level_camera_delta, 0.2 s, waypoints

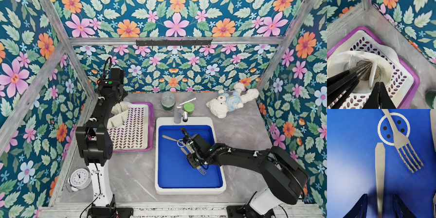R 141 870 368, -24 91 33, 81 0 59, 37. L -264 695 632, -29 81 51, 72 -16 67, 2. Camera 892, -1 78 63, 100 1 0

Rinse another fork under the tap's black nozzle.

R500502499500500500501 L502504501500502499498
